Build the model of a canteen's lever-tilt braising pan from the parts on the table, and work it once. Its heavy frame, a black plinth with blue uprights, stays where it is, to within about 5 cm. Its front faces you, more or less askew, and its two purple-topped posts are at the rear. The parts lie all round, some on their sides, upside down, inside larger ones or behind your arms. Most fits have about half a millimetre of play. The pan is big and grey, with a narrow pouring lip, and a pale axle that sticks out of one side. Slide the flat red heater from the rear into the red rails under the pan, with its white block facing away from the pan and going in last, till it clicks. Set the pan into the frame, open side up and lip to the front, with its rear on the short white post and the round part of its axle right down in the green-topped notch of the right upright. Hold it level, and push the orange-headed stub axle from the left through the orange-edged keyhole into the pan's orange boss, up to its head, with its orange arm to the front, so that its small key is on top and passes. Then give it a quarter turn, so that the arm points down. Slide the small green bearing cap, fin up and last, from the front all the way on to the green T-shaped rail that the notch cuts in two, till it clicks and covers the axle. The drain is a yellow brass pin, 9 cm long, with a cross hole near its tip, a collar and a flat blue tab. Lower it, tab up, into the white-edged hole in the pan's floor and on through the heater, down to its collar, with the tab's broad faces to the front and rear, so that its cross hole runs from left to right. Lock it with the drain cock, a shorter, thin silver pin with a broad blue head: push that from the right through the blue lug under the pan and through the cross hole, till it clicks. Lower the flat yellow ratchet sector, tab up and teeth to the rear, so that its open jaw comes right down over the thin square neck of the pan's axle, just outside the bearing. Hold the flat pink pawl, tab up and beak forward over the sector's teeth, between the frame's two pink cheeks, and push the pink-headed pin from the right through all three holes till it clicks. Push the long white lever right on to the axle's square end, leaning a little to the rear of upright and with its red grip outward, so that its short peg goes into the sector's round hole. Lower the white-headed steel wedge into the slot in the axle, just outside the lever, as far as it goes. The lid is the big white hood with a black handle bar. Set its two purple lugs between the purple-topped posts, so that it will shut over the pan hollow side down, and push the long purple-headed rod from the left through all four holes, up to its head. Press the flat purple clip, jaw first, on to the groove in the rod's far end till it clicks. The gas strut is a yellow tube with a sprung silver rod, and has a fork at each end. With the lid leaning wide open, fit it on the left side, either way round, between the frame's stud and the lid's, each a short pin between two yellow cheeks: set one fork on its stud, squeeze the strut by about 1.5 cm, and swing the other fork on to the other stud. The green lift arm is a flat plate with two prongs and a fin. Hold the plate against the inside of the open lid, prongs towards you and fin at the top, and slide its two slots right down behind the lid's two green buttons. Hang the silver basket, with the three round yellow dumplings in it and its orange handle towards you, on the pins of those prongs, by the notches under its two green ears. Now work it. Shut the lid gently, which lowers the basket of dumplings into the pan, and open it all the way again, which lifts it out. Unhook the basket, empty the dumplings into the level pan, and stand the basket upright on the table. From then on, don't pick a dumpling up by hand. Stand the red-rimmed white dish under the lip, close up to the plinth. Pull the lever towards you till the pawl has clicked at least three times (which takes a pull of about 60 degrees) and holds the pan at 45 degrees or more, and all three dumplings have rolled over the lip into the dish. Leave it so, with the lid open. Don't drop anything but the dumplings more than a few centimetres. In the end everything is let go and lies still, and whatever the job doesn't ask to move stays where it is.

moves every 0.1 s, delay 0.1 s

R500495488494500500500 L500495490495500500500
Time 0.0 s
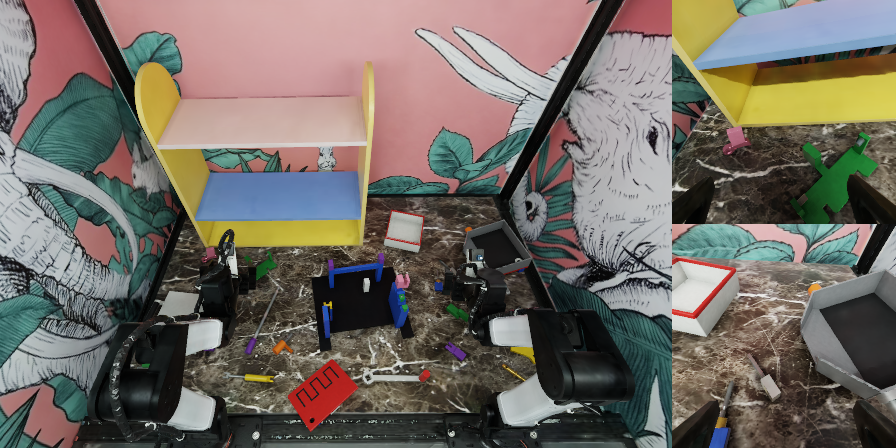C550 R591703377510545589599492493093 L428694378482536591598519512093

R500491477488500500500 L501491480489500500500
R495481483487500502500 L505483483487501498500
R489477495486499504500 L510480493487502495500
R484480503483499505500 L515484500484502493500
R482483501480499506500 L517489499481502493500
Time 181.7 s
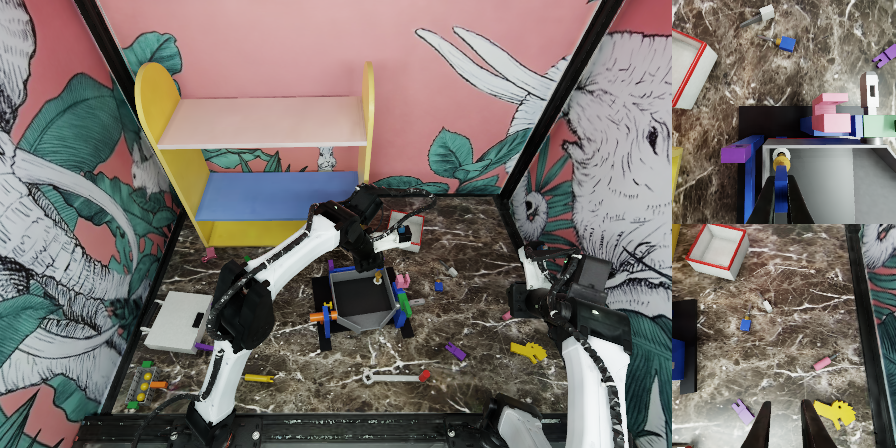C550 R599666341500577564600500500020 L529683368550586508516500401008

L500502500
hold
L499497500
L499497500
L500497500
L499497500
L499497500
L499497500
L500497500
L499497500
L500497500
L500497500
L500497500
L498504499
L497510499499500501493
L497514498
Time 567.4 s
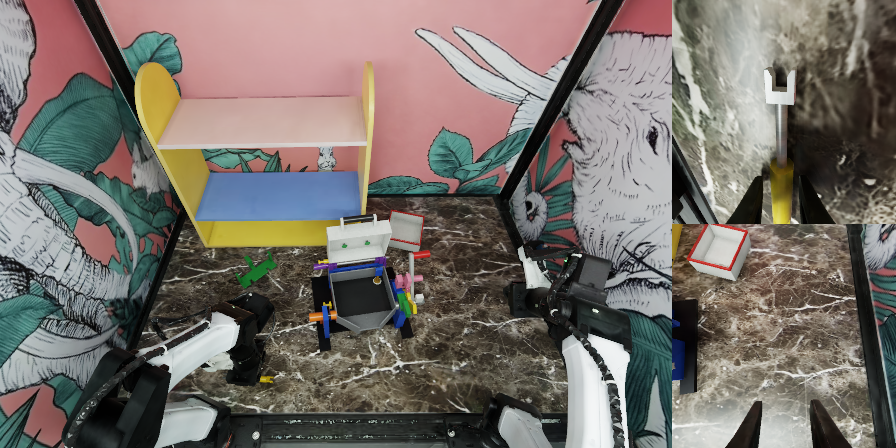C550 R599666342499577564600500501032 L450718309500599484507516598024

hold
hold
hold
L501500500500500500476
L501500500500500500476
L501500500500500500487
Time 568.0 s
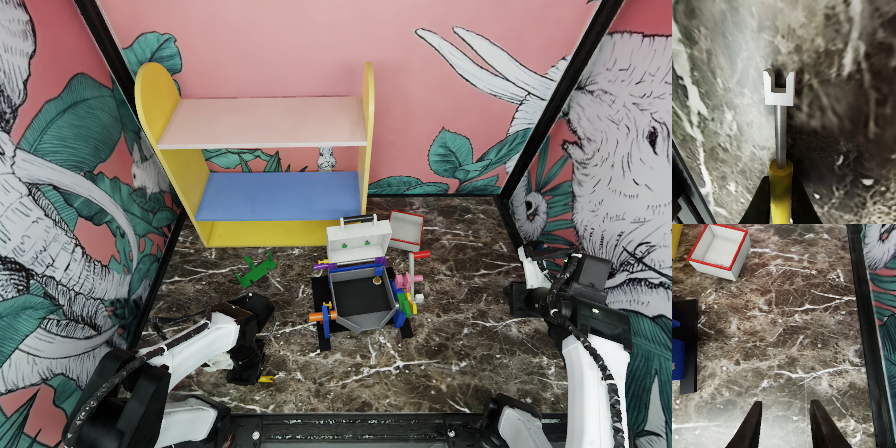C550 R599666342499577564600500501032 L450718309499599484507516598014

L500500500500500500487
L500500500500500500487
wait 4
R495498505501494494517
R489497509502487489517
R482496513503481484509
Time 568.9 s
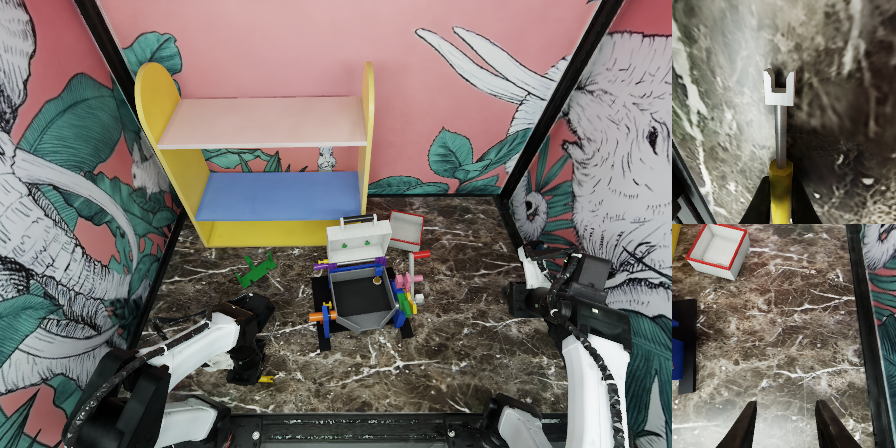C550 R598666342499577564600498503044 L450718309499599484507516598014

R479495516505478482500
R478495517506478482500
R478495517506478482500
R476493516507477482500
R474492515508477482500
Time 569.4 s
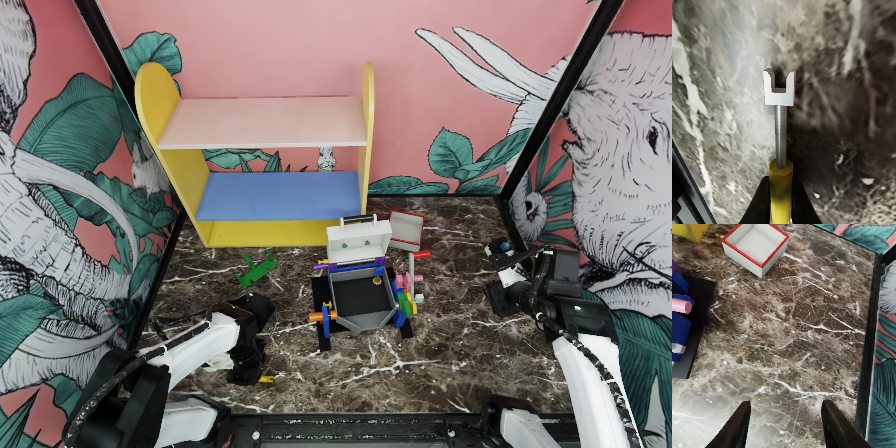C550 R588666346495576565593480531049 L450718309499599484507516598014

R472491514509477482500
R471492513509477482500
R471491512510478482500
R470491511511478483500
R468491509511478483500
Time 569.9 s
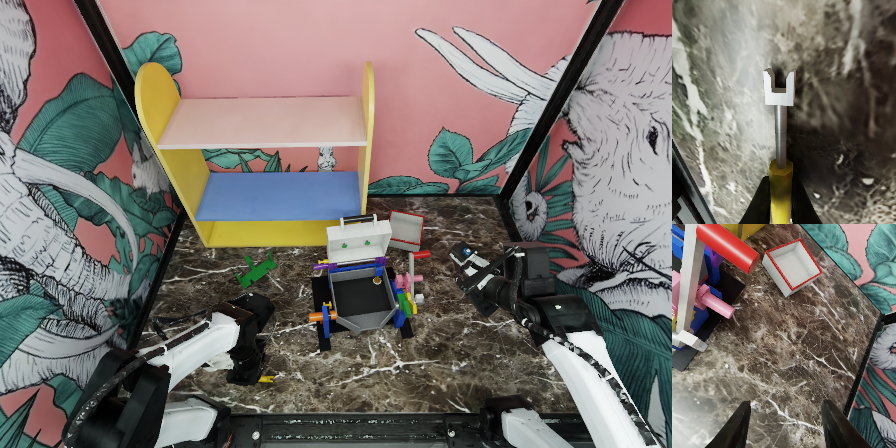C550 R575665348488572568573460556049 L450718309499599484507516598014

R467490508512478484500
R466490507512478484500
R466491507512479484500
R465492507511479484500
R464494507511479484500
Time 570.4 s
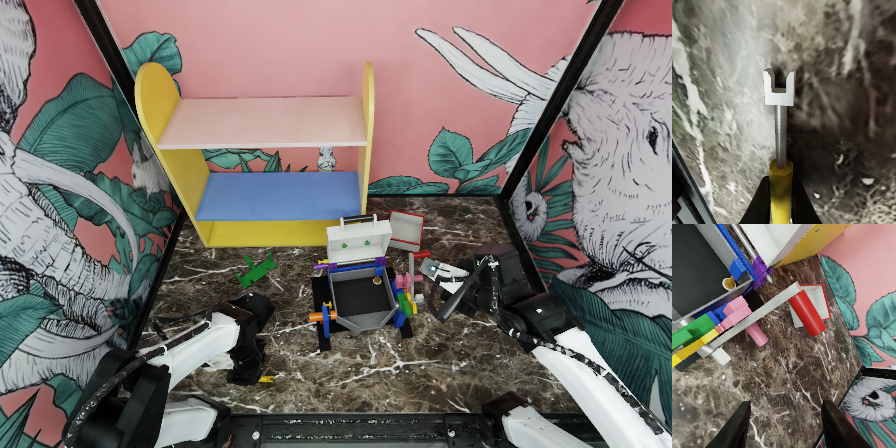C550 R561663349479568570543442569049 L450718309499599484507516598014

R463495508512479484500
R461495508513479485500
R458497509513479485500
R457500509513479486500
R455503509513479486500
